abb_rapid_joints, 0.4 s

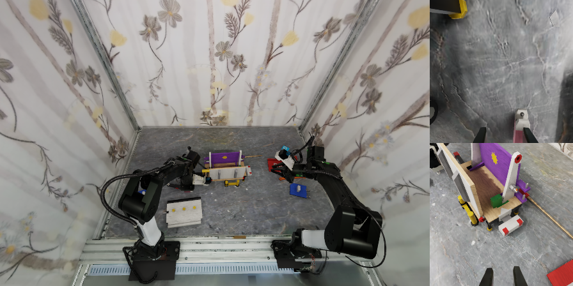R joints -12 77 55 -43 -51 -60, 307 -233 175, 40 71 -57, 87 -49 0, 18. L joints -24 101 61 -46 -1 65, 289 182 29, 7 -1 -100, -100 -1 -7, 31. Camera -127 63 893, 64 -2 -77, -1 -100 1
T_ROB_R: MoveAbsJ [-11.7,77.4,55.0,-42.9,-51.0,-60.4], vmax, fine, tool0;
T_ROB_R: g_MoveTo 18.1;
T_ROB_L: MoveAbsJ [-23.5,100.6,61.3,-46.3,-0.6,64.9], vmax, fine, tool0;
T_ROB_L: g_MoveTo 31.4;

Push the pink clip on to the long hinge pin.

T_ROB_R: g_MoveTo 17.4;
T_ROB_L: MoveAbsJ [-23.2,101.7,59.9,-47.2,1.1,65.7], vmax, fine, tool0;
T_ROB_L: g_MoveTo 14.0;
